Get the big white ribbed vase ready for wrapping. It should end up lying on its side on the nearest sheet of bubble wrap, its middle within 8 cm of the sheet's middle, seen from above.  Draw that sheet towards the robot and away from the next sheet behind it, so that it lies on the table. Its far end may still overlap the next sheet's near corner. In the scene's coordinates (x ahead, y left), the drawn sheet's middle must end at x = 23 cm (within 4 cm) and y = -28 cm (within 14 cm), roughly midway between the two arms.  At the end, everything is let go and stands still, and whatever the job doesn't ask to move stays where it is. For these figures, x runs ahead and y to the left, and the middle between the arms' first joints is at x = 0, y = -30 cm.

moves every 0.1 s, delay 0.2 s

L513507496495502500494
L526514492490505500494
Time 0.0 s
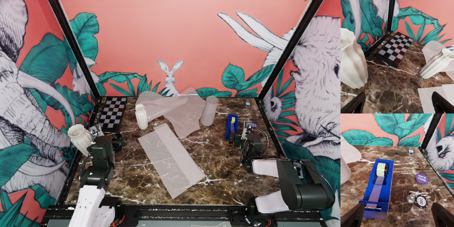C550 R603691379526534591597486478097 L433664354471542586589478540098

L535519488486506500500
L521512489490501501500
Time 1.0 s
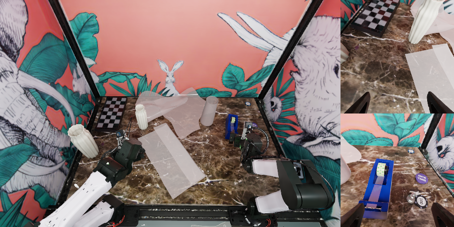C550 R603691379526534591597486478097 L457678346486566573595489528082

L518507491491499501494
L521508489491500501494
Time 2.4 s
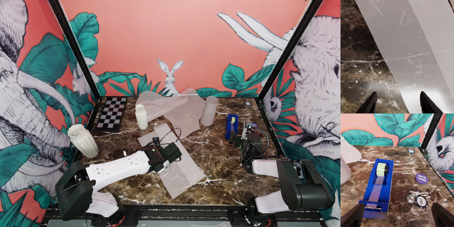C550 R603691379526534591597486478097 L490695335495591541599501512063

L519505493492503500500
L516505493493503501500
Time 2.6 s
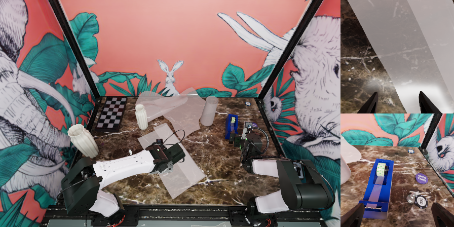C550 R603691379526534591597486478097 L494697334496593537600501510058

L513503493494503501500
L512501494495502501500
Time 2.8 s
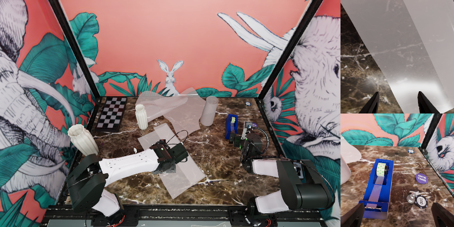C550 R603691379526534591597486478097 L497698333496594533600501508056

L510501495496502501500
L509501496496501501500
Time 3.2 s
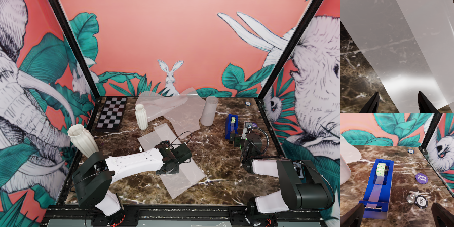C550 R603691379526534591597486478097 L501700331498596529600501506056

L506500497497501501500
L504499497
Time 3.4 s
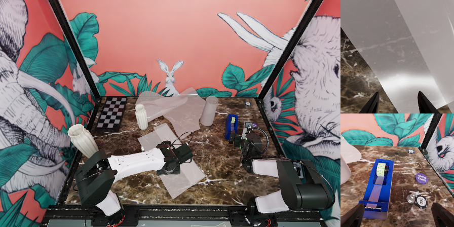C550 R603691379526534591597486478097 L502701331498596527600501505056

L501497498
L501497499
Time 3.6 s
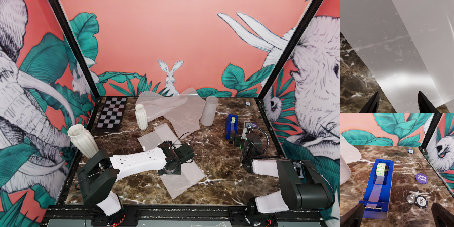C550 R603691379526534591597486478097 L503701331498597526600500505056

L501497499
L501497499
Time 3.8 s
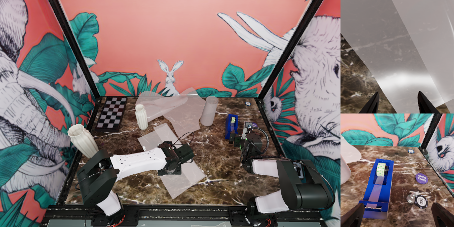C550 R603691379526534591597486478097 L503701331499597526600500505056

L500497499
L500497499
L500497499
L500497499
L500497499
L500498499
hold
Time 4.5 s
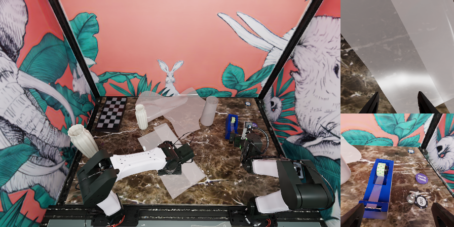C550 R603691379526534591597486478097 L503701331499597526600500505056

L498501499
L498500499
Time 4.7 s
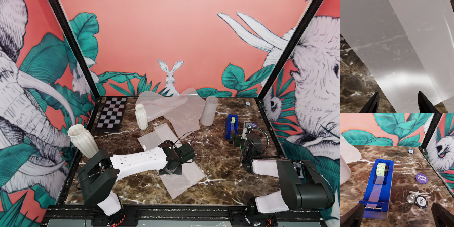C550 R603691379526534591597486478097 L504700331499597526600500504056

hold
hold
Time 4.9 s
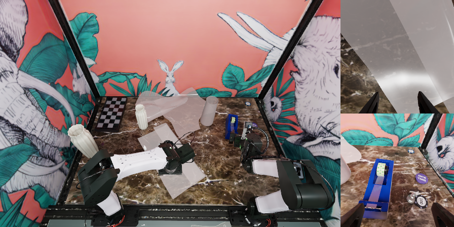C550 R603691379526534591597486478097 L503700330498597525600501504056

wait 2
L500515500
L501530500
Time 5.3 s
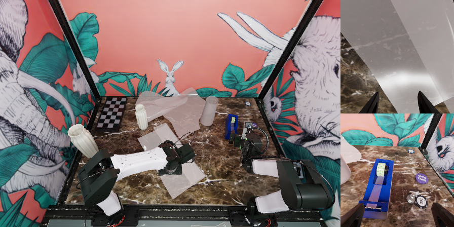C550 R603691379526534591597486478097 L503700330498597525600501504056

L500529500
L500532500
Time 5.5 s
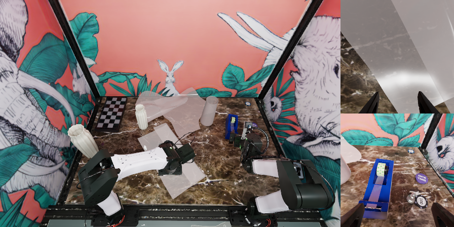C550 R603691379526534591597486478097 L503702330497597525600502504056

L502529501
L502530501
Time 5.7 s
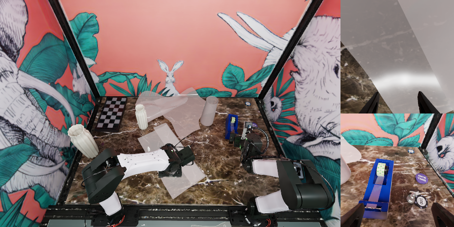C550 R603691379526534591597486478097 L503707330496597524600503504056

L501528501
L503520500
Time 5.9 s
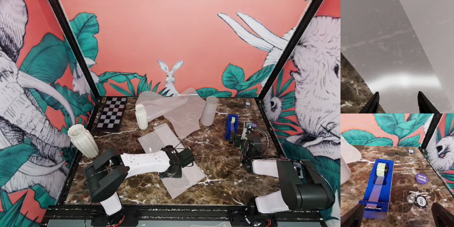C550 R603691379526534591597486478097 L503711330496597524600503504056

L504514499
L507509490501501499500
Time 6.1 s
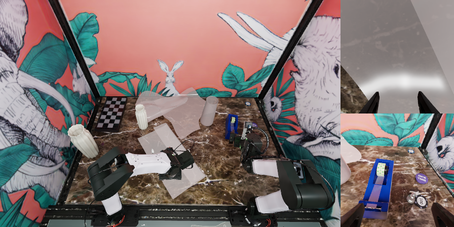C550 R603691379526534591597486478097 L503715330496597524600503504056

L509507483501502500500
L514507472500504501500
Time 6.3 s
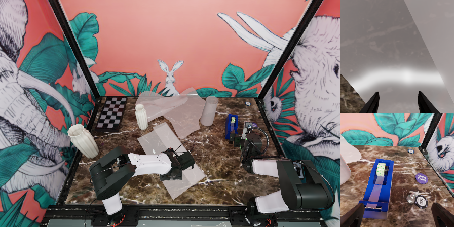C550 R603691379526534591597486478097 L505716329497597524600502504056

L517507467500504501500
L511507476
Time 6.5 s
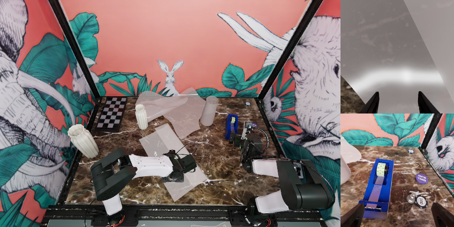C550 R603691379526534591597486478097 L507716326499597525600501501056

L509507477499501501500
L508507478498501502500
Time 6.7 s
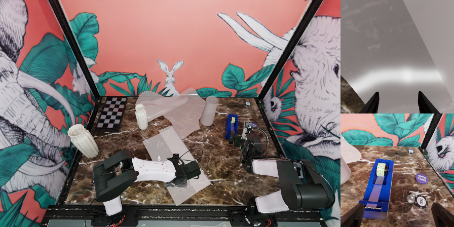C550 R603691379526534591597486478097 L511716321500596527600501497056

L507505480
L504503483
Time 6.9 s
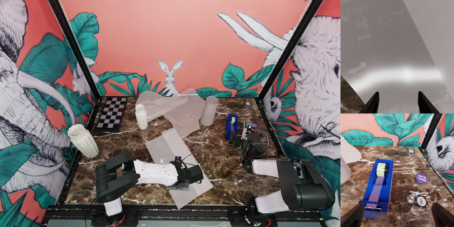C550 R603691379526534591597486478097 L513716319501596527600500496056

L498488491
L495473495
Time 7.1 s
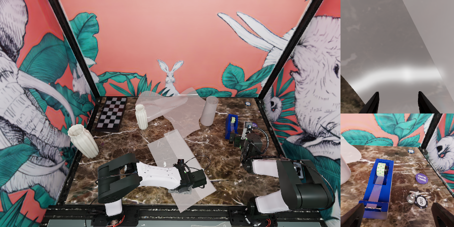C550 R603691379526534591597486478097 L515716315501596527600501494056

L496454497
L495440498
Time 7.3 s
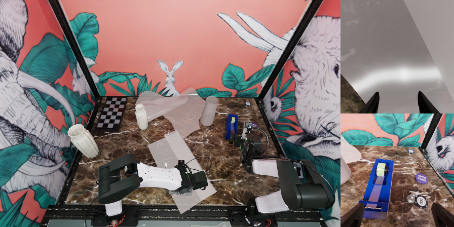C550 R603691379526534591597486478097 L516715314500597526600502495056

L493453497
L489474496
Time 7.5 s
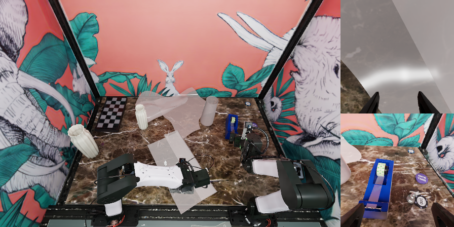C550 R603691379526534591597486478097 L517708315500597526600501496056

L485494495499500504500
L487500496499500504500
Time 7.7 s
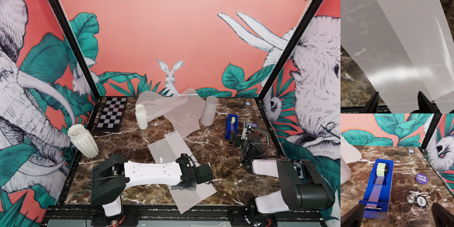C550 R603691379526534591597486478097 L518700315502596526600499496056

L492499498
L493499498
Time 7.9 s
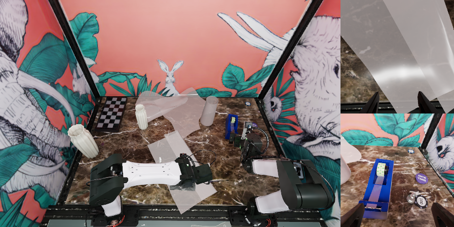C550 R603691379526534591597486478097 L517699314500597526600501496056

L494499499
L495499499
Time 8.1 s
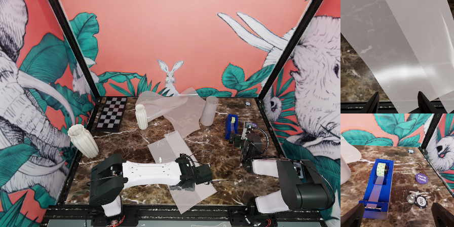C550 R603691379526534591597486478097 L516699314499597526600502496056

L495499499
L495499499
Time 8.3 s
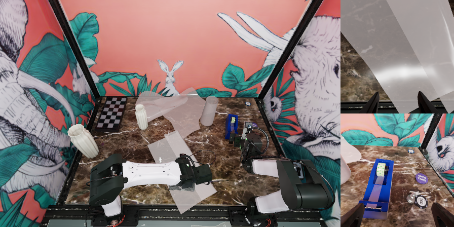C550 R603691379526534591597486478097 L516699314499597526600502496056

L495499499
L495499499
L496499499
L497499499
hold
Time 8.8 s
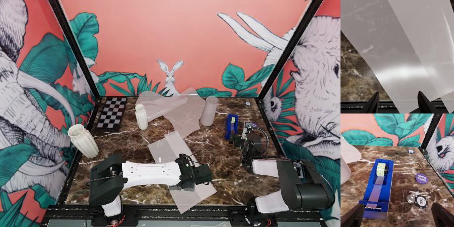C550 R603691379526534591597486478097 L515699314499597526600502496056

hold
hold
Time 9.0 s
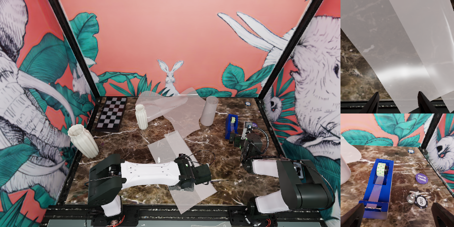C550 R603691379526534591597486478097 L515699314499597526600502496056

L486498508503496501504
L473495516506493502500
L463492523509490503500
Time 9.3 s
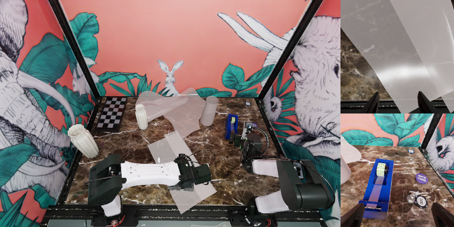C550 R603691379526534591597486478097 L515699314499597526600502496057

L471492523509491503500
L470492524509490504506
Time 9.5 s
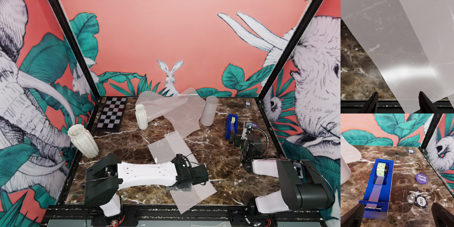C550 R603691379526534591597486478097 L511699314498596527600503498059

L467493525510489505506
L458492527511488506500
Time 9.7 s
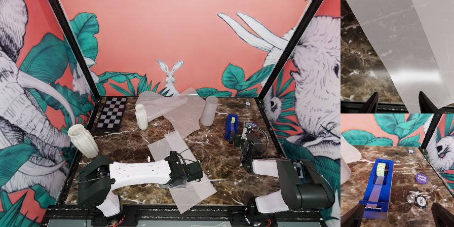C550 R603691379526534591597486478097 L506697317496595530600503503061

L467492522510490505500
L467491521510491505505
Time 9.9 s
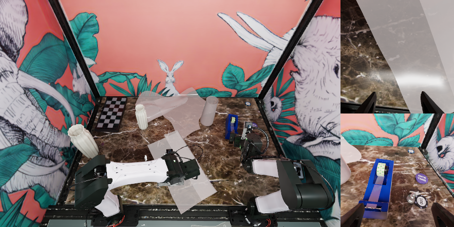C550 R603691379526534591597486478097 L501696321492594533599505509065

L465492522511490506505
L456492525512488507500
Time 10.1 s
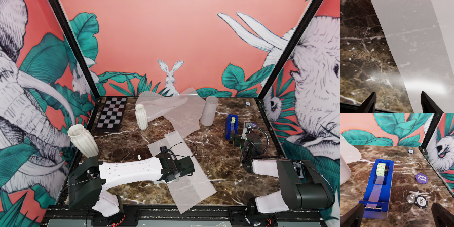C550 R603691379526534591597486478097 L496695323489593536599506514066

L466492520510490506500
L466491520510491506505
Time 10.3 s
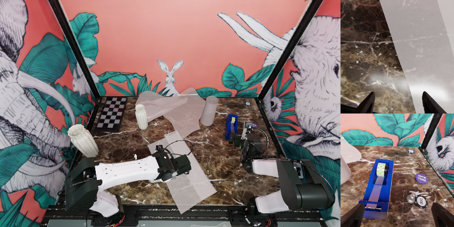C550 R603691379526534591597486478097 L491694326486591539598507520069

L464491520510490507505
L455491522511488507500
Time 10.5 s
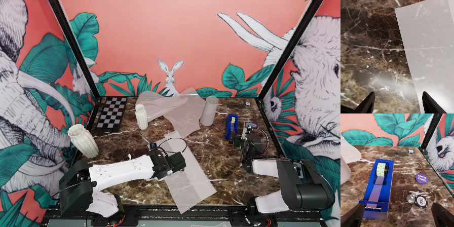C550 R603691379526534591597486478097 L486693328482589542596508525070

L466491517510491506500
L465491516510492507505
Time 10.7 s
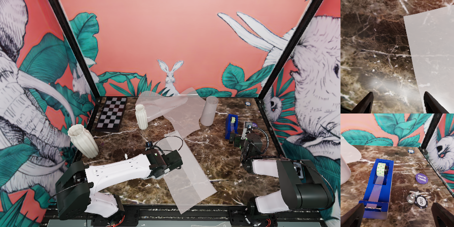C550 R603691379526534591597486478097 L480692331478587544595508531074

L463491517510491508505
L455490519511489508500
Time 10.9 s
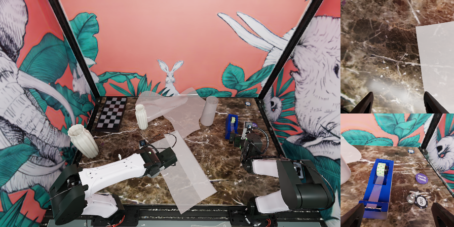C550 R603691379526534591597486478097 L475691333474585546593508537075

L466490516509492507500
L467489516510494507505
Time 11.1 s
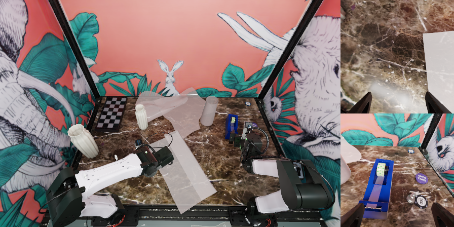C550 R603691379526534591597486478097 L469691335470583547590509543078

L465490516510493508505
L456489517511490508500
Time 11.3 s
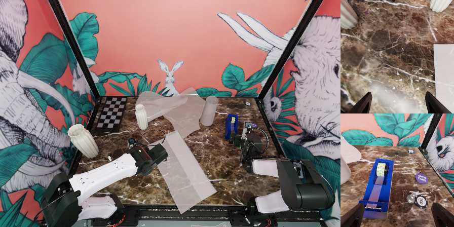C550 R603691379526534591597486478097 L463689337466580549587508548079

L468490515509493507500
L468489515510494507505
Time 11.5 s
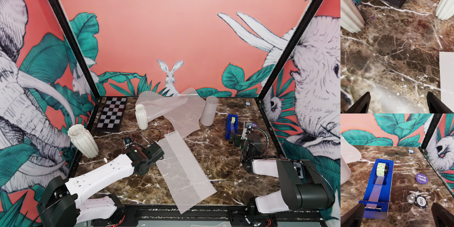C550 R603691379526534591597486478097 L457689338462578550585508553083

L465489515510493508505
L456488516511490509500
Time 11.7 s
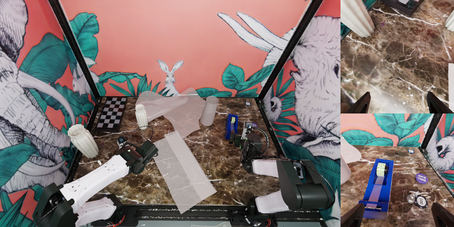C550 R603691379526534591597486478097 L452687339458575550582508557084

L467488514509493508500
L468488514509494508505
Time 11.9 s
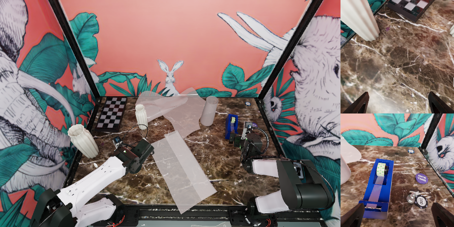C550 R603691379526534591597486478097 L446687340454573551578507562087

L465487514509493508505
L456486514511490508500
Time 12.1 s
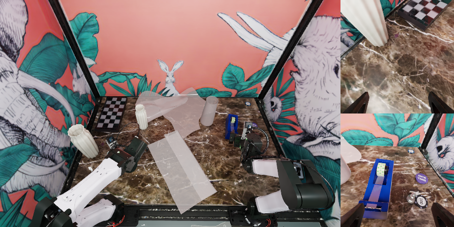C550 R603691379526534591597486478097 L440686341449570551575506566088

L467487513509494508500
L469487514509495508505
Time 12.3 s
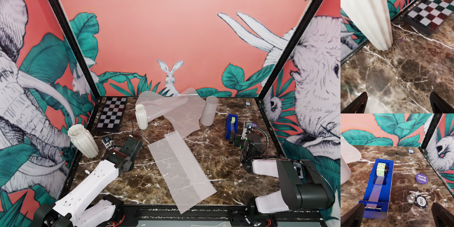C550 R603691379526534591597486478097 L434685342445567550571506570092

L469487515509496508505
L466487515509494508500
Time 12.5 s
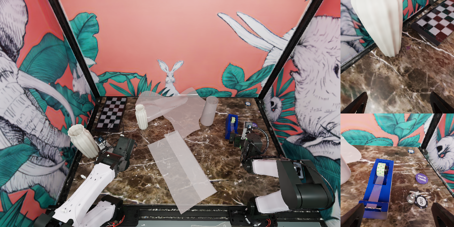C550 R603691379526534591597486478097 L429684343441564550567504574093

L472486515509496507500
L480487518508499506500
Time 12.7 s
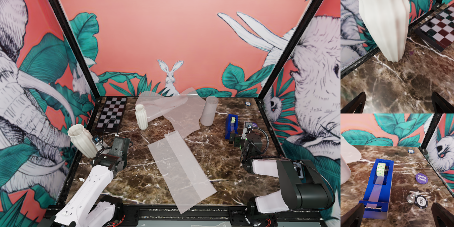C550 R603691379526534591597486478097 L423684343438561549564504576096

L484489518508500506500
L487490517507501505500
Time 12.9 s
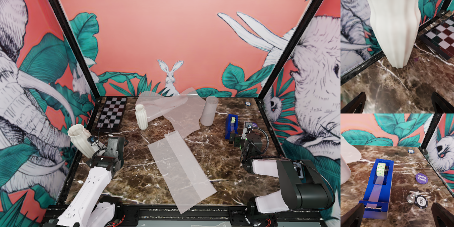C550 R603691379526534591597486478097 L419683344434558549562504579096

L489491516507501504500
L490491515506501503500
